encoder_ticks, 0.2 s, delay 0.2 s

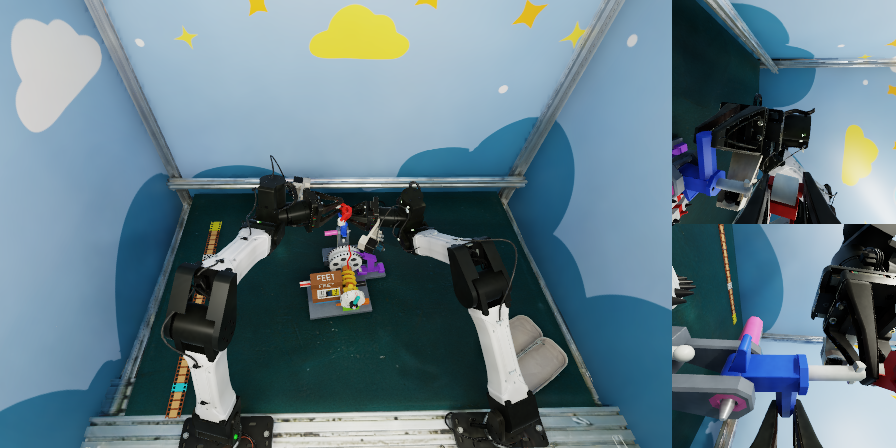R joints 23 140 97 47 -67 -91, 504 30 185, 7 100 3, -7 -2 100, 12. L joints -13 110 80 14 52 -75, 474 52 256, 38 -91 -18, 5 -17 98, 24. Camera -112 78 906, 63 -3 -78, -2 -100 2
2311,3640,3152,2587,1282,1017,12,1897,3298,2962,2204,2635,1199,24

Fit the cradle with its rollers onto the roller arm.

2312,3633,3145,2588,1295,988,0,1905,3306,2951,2223,2645,1190,0
